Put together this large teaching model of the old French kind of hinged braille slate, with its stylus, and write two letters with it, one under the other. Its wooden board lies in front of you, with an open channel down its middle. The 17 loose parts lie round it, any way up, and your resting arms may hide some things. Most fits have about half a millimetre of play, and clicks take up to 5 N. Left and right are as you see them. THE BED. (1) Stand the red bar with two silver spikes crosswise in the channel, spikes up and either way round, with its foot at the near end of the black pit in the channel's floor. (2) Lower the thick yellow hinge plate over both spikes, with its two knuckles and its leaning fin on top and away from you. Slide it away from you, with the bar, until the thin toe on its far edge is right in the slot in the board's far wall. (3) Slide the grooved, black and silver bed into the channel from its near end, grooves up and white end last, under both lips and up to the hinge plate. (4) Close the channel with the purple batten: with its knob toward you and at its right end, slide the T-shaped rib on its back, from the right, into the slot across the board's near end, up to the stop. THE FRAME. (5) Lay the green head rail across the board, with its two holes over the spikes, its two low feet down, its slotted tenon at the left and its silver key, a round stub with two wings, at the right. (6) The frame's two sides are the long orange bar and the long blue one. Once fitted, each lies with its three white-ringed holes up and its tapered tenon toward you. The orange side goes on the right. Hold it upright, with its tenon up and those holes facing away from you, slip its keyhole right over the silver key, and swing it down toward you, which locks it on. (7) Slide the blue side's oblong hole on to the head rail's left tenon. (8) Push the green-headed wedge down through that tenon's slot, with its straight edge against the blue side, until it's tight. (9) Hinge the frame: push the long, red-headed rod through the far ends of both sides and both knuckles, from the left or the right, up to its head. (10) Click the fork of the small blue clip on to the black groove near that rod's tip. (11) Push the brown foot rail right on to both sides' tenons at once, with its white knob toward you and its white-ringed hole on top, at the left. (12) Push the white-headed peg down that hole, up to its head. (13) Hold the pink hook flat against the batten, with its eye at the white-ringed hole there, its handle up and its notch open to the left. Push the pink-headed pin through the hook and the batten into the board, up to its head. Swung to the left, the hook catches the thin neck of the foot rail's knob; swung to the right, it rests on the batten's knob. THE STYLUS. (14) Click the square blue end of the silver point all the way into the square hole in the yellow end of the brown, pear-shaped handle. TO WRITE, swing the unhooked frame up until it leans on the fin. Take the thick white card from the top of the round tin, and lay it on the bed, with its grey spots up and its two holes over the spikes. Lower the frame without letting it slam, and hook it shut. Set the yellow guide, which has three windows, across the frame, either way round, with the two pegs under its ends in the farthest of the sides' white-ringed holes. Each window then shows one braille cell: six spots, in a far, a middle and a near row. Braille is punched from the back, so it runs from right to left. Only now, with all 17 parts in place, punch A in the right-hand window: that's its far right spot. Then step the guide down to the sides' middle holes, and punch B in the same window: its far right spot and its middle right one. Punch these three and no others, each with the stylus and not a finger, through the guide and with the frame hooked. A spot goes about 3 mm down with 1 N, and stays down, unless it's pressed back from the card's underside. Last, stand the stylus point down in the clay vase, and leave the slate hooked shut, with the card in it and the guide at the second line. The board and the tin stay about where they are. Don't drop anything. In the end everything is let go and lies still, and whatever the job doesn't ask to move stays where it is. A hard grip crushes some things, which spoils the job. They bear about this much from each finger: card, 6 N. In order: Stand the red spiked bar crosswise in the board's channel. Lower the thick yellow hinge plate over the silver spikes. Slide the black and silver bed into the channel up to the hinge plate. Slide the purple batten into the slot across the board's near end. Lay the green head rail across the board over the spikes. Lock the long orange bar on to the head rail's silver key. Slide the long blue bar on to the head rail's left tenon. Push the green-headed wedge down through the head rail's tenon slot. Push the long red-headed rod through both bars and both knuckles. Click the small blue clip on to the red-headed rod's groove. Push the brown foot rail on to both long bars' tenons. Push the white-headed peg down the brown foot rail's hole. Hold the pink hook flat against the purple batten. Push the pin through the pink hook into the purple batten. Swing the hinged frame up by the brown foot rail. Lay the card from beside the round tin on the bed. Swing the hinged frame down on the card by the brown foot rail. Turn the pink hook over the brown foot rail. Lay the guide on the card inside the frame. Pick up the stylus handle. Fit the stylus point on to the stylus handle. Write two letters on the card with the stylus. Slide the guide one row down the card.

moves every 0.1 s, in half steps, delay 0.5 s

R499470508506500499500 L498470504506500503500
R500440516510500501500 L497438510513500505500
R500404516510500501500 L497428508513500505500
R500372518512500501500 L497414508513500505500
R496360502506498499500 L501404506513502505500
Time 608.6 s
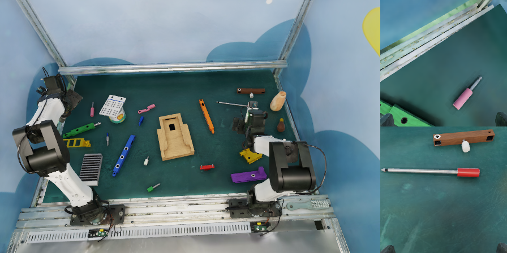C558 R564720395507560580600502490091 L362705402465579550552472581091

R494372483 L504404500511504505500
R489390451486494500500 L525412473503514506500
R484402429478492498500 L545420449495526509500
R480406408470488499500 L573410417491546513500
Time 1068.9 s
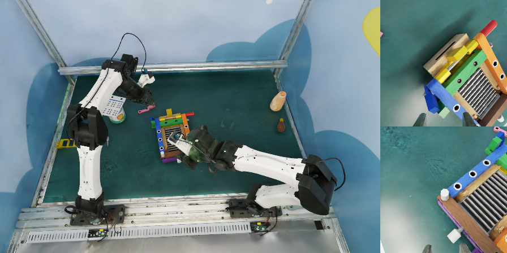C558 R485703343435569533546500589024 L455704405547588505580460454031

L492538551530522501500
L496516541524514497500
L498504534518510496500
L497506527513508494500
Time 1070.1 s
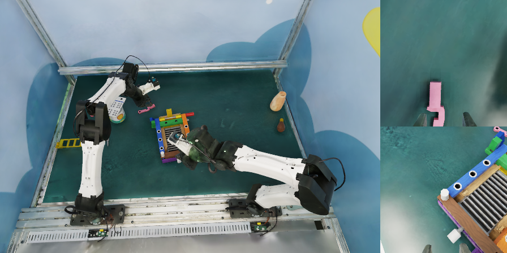C558 R485703343435569533546500589024 L449725423540589522553498415031

L496502521509504493500
L498502522509504493500
L496502521509504493500
L498502522509504493500
L498504520509504493500
L498502522509504493500
L498502522509504493500
L498502522509504493500
L498504520509504493500
L496502523509504493500
L498502518509504493500
L502502516507504493500
L504502516507504493500
L504502514505504493500
L504502514505504493500
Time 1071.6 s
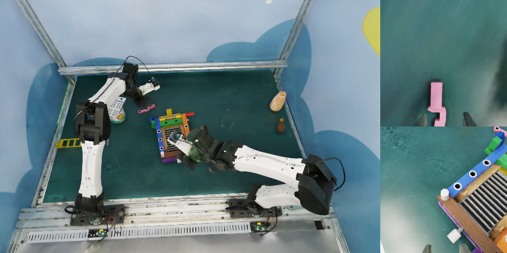C558 R485703343435569533546500589024 L449726423540589523553498415031

L507506507504502496500
L508508503502502498500
L509520509504504496500
L510532515505504493500
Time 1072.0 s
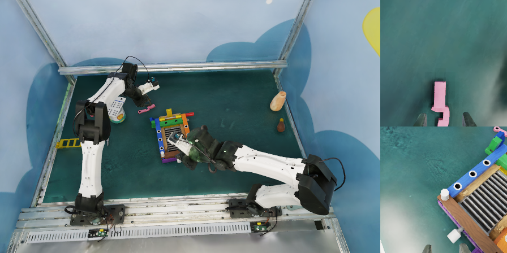C558 R485703343435569533546500589024 L448726424540589524553499415031

L508532517505504493500
L510538515505504493500
L510534513505504493500
L510526513507504493500
L510524513507504493500
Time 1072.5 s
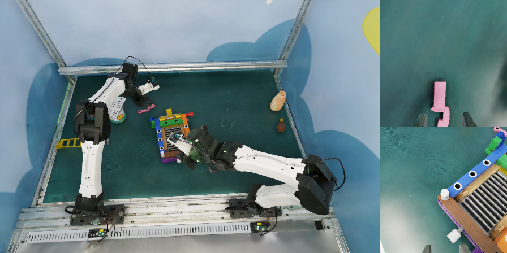C558 R485703343435569533546500589024 L448726424540589523553499415031

L509524511505504493500
L507526511505504493500
L507524509505504493500
L507522507503504494500
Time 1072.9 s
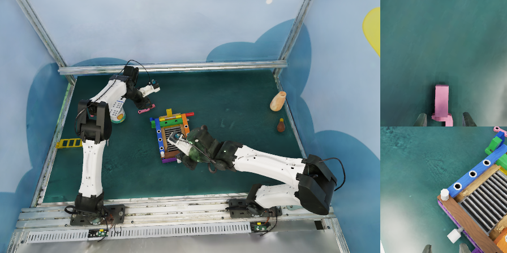C558 R485703343435569533546500589024 L448731425540589523553499415031

L507520507503504494500
L507516509505504493500
L507512509505504493500
L507510507505504493500
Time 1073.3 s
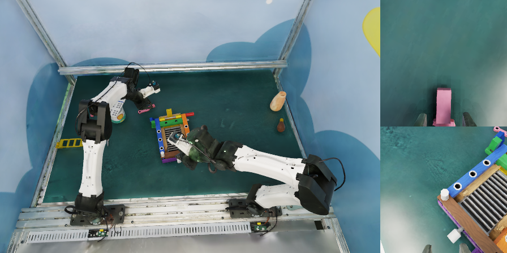C558 R485703343435569533546500589024 L448733425540589524553500415031

L507508507505504493500
L507508507503504494500
L507506507503504494500
L507506507505504493500
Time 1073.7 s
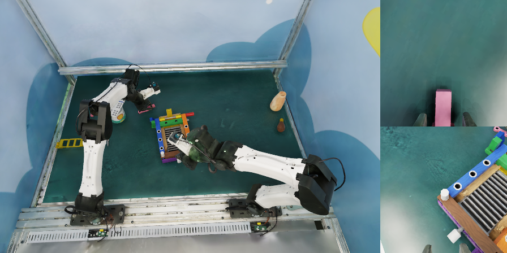C558 R485703343435569533546500589024 L448735425540589524553499415031

L507504507505504493500
L507504507505504493500
L507504507503504494500
L507504507503504494500
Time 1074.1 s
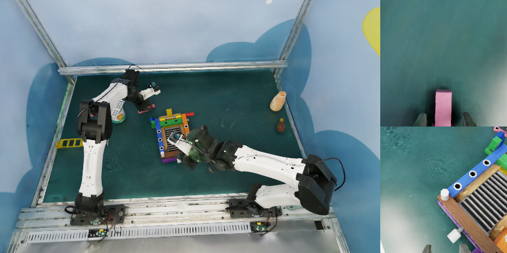C558 R485703343435569533546500589024 L448736425540589524553499415031

L507504507503504494500
L507504507503504494500
L507504507503504494500
L507502507505504493500
L507498507505504493500
L503496506504502496500
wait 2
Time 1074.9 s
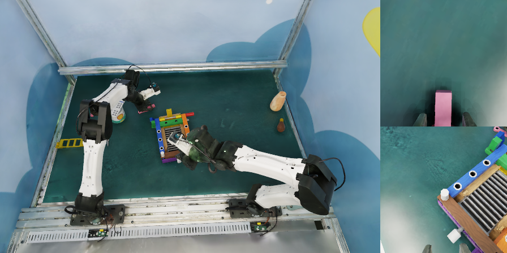C558 R485703343435569533546500589024 L448736425540589524552499415031

hold
L500500502502500498492
L500500502502500498492
L500500502502500498484
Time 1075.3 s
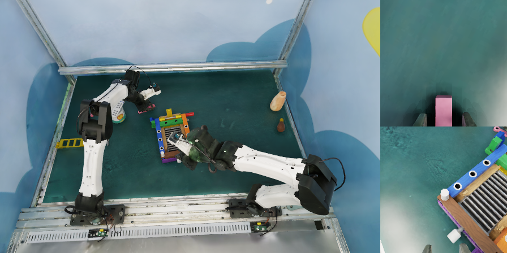C558 R485703343435569533546500589024 L449736426542588525551500414031

L500500500500500498485
L500502498500500498488
L498502498500500500491
L500502498500500500491
L498502498498500500495
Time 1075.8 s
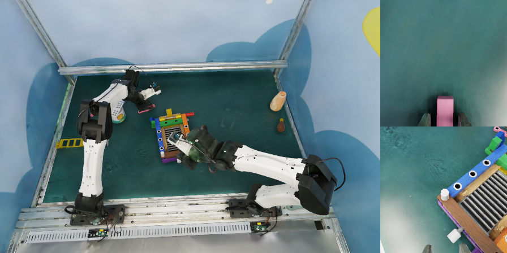C558 R485703343435569533546500589024 L449736426542587525551500414022

L498502498498500500495
L498502498500500500495
hold
hold
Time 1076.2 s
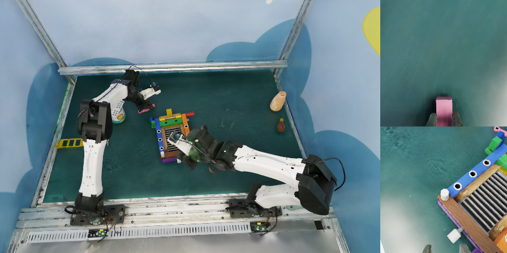C558 R485703343435569533546500589024 L449736427543587525551500414013

hold
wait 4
R489484513494500503500 L504490504502500500490
R481468526489502507500 L511478511504502500490
R476454553471502511500 L518466514
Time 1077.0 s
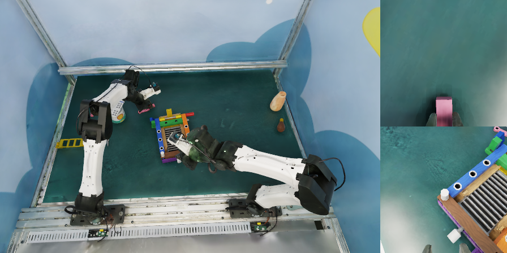C558 R485703343435569533546500589024 L449736427543587525551500414013

R474444573459502515500 L524454515
R486438590442504519500 L537414504512502497490
R494436589432500524500 L545382487516500496490
R510428585427500530500 L562352461523502491490
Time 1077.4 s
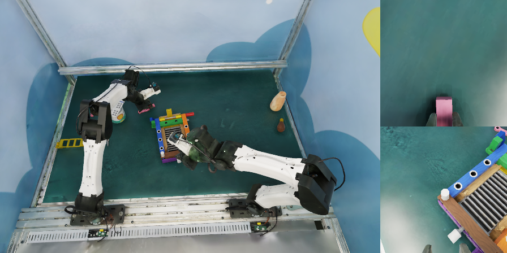C558 R485702343436569533546501589024 L449736427543587525551500414013

R519420578425500534500 L577314453537500486490
R529416565428500538500 L584300442548500479490
R536414556432500542500 L588304440555500474490
R532430533442498537500 L585320430555500468490
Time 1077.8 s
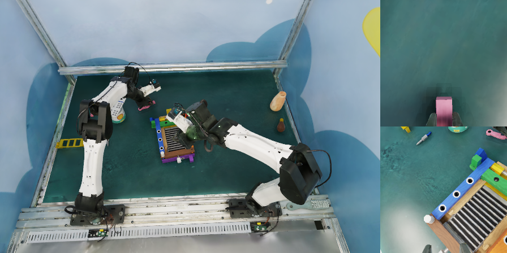C558 R482694360432569525551519584024 L450732428544586527551501414013

R524442517449496534500 L584328424556500464490
R501474492460494523500 L579332415556500458490
R483496478468492516500 L574328407557502453490
R477508472477492511500 L561344413555502452490
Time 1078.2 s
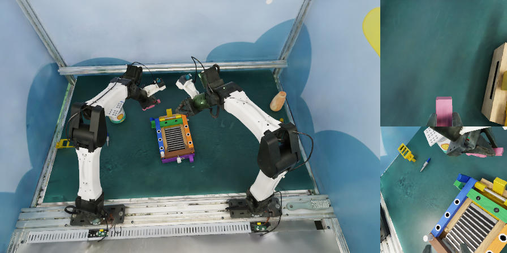C558 R486681382423562512551550570024 L460714416549580534548508413013

R475508477483494508500 L549362418551502452490
R478508480487494506500 L534394444540500461490
R480508482489494505500 L524416465533500468490
R486508483487496506500 L517438494524498477490
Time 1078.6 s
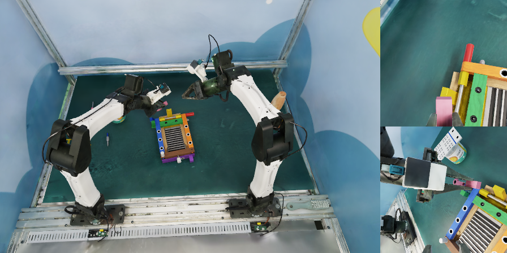C558 R491674390415553504545568559024 L471697398560565547547519414013

R490510483486496504500 L513458507514496484490
R492510483486496504500 L513456509513496487490
R492508483488494503500 L513458509511498489490
R492508483488494503500 L513462507509498491490
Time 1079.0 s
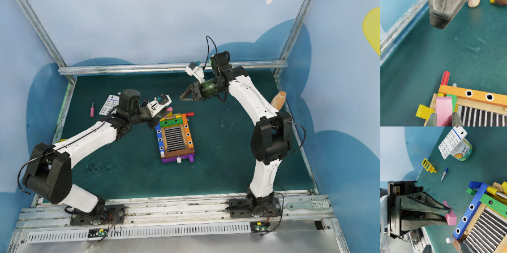C558 R489674388414551501543571556024 L478687383571546554547526416013

R492508483488494503500 L511466505509498491490
R492508483488494503500 L511466505509498491490
R492508483488494503500 L511466505507498491490
R492508483488494503500 L510468503507498493490
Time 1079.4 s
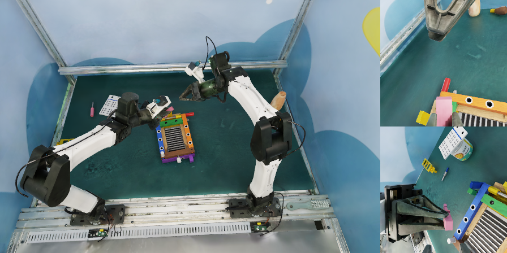C558 R488674388414551501543572555024 L478685383573540556549527417013

R492508485488496503500 L510468503507498493490
R494506487492496501500 L510468503507498493490
R499504490 L510468503507498493490
R499504494 L510468503507498493490
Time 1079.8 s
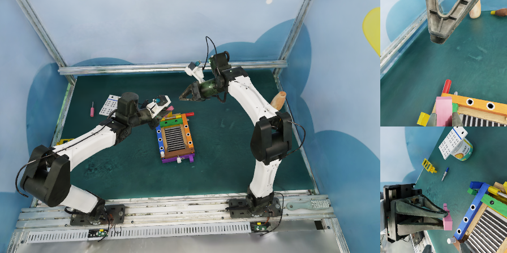C558 R488674388414551501543572555024 L478685383573539556549527417013

R500502496 L510468503507498493490
L509468505507498493490
L503470508507496493490
L501474508506496495490
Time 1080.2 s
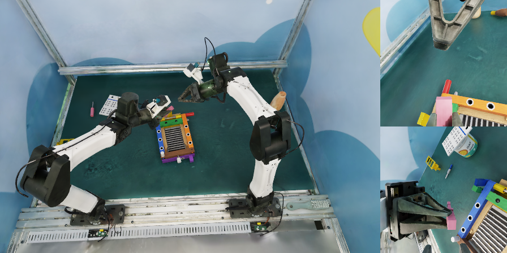C558 R487675387413550497541574553024 L478685383573539556549527417013

L501476506506496497490
L501478506506498497490
L501478506506498497490
L499478506506498497490
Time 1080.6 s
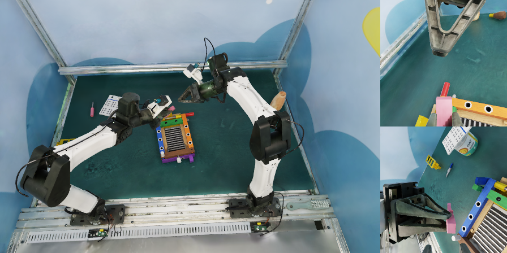C558 R487675386413550497541575552024 L480684383574538556549527417013

L499478506506498497490
L499478506506498497490
L499478506506498497490
L499478506506498497490
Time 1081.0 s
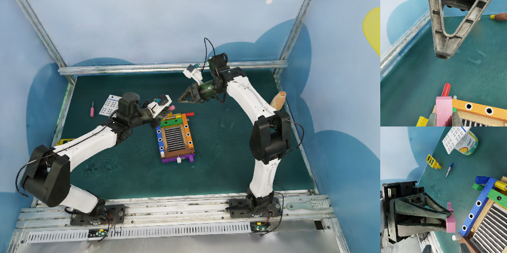C558 R487675386413550496541575552024 L480684383574538556550527417013

L499478506506498497490
L500480504
L500480504
L500484502
L500486502
R498504500498502500500 L498496500500500500490
R494508499 L496506498498500500490
R488518497496504500500 L496506498
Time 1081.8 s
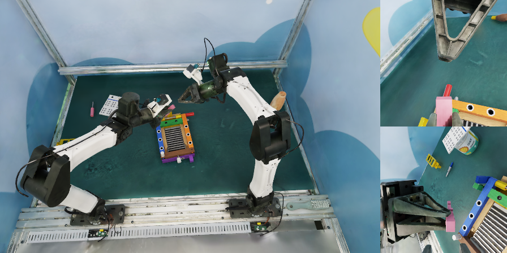C558 R487675386413550496541575552024 L480683383573537557550527418013

R484526498494506499500 L500506496
R482528498494506499500 L500506496
R480522502496506500500 L500506496
R481520506498508500500 L500506496
R483518508500508498500 L500506496
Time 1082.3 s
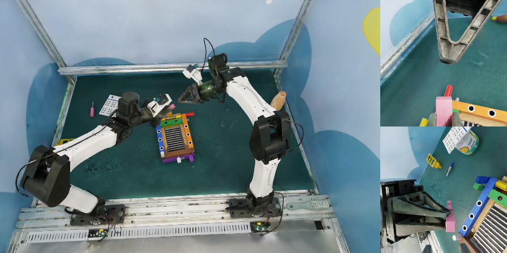C558 R487676386413550496541575552024 L480682383573536557550528418013

R489514509500508498500 L500506496
R489514511502508498500 L500506496
R491520511502508496500 L500506496
R489520509502506496500 L500506496
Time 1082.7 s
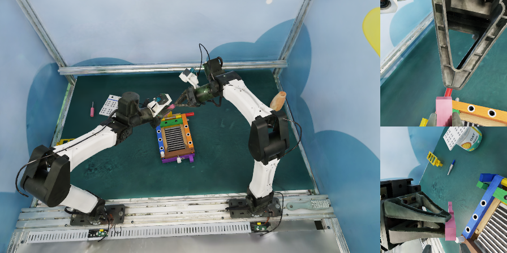C558 R483679384413549494540577550024 L480682383573536557550528418013

R491520511502506496500 L500506496
R491520511500506496500 L500506496
R495518511500508496500 L500506496
R499516510500508496500 L500506496
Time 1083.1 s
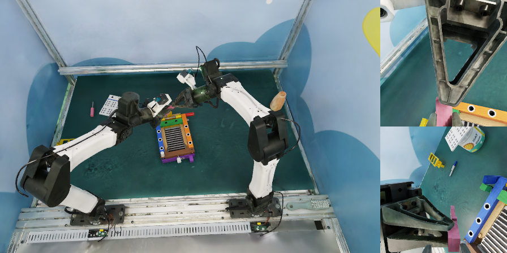C558 R481680384412548494539578549024 L480682383573536557550528418013

R501514510502506496500 L500504498
R503512510502506496500
R503512510502506496500
R503510510502506496500
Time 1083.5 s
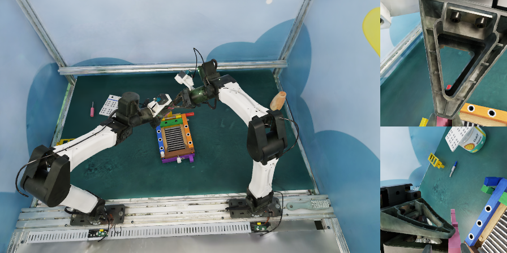C558 R479681384413548494539578550024 L480683383573537557550527418013

R503510510502506496500
R503510510502506496500
R503512510502506496500
R503510510502506496500
R503510508502506496500
R503510508502506496500
R503510506502506496500
R503510506
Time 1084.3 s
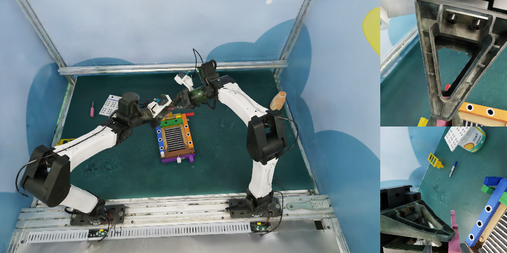C558 R478682384413548494539578549024 L480683383574537557550527418013

R502508504
R503508506
R503508506
R502506504
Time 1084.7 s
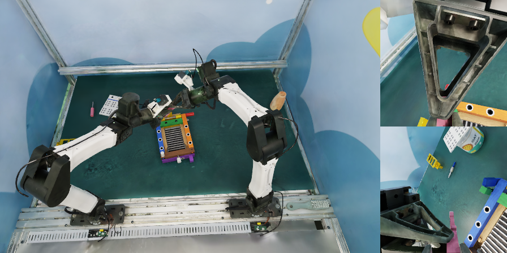C558 R478682384413549495540577549024 L480683383574537557550527418013

R502506504
R502506504
R503506506
R505506506
R502506504
R502504504
R502504504
R502502504500502500492
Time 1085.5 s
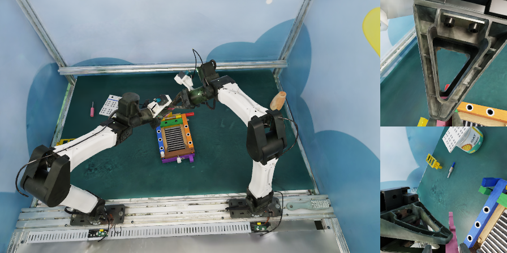C558 R478682384413549495541577549024 L480683383574537557550527418013

R502502504500502500492
R502502502500502500487
R502502502500502500489
R502500502500502500492
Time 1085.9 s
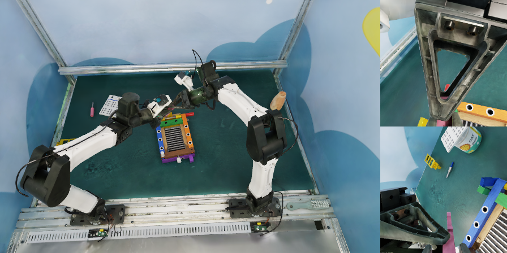C558 R478683384413549496541577549024 L480683383574537557550527418013

R502500502500502500493
R502500502500502500495
R502500502500502500495
hold
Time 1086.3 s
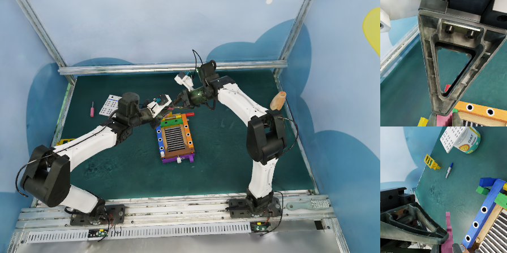C558 R478683385413550496542577549011 L480683383574537557550527418013

hold
hold
hold
hold
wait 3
